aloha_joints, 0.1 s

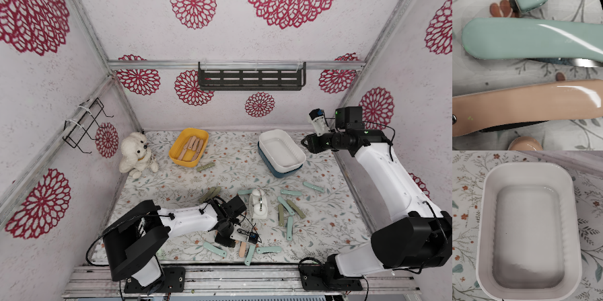R joints 0 90 90 -47 -15 -15, 423 -263 272, 65 25 -71, 35 -94 0, 35. L joints -56 95 50 -32 17 54, 130 27 17, -13 -31 -94, -93 37 0, 41. Camera -58 64 792, 64 -1 -77, -1 -100 1
[-0.982, 1.665, 0.880, -0.553, 0.290, 0.943, 0.45, -0.002, 1.575, 1.573, -0.820, -0.268, -0.266, 0.38]

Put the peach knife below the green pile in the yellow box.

[-0.982, 1.665, 0.880, -0.553, 0.289, 0.943, 0.39, -0.002, 1.575, 1.573, -0.820, -0.268, -0.266, 0.38]
